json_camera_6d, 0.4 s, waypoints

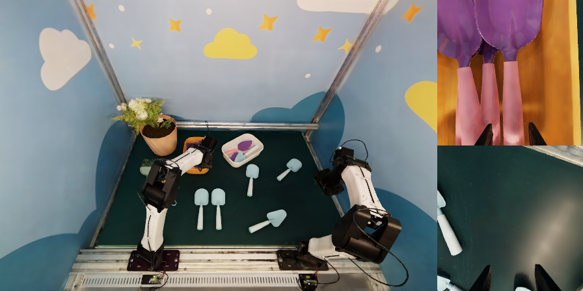R 467 194 811, 4 51 86, 35 80 -49, 44. L -94 100 986, -13 25 96, 99 11 10, 34. Camera 872, 3 -65 -76
{"right": {"position": [0.467, 0.194, 0.811], "rotation": [0.936, -0.321, 0.147, 0.351, 0.797, -0.491], "gripper": 0.044}, "left": {"position": [-0.094, 0.100, 0.986], "rotation": [0.075, -0.962, 0.263, 0.989, 0.106, 0.103], "gripper": 0.034}}

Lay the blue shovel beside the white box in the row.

{"right": {"position": [0.452, 0.182, 0.838], "rotation": [0.905, -0.387, 0.174, 0.420, 0.757, -0.500], "gripper": 0.044}, "left": {"position": [-0.098, 0.075, 0.950], "rotation": [0.041, -0.961, 0.272, 0.992, 0.071, 0.101], "gripper": 0.044}}
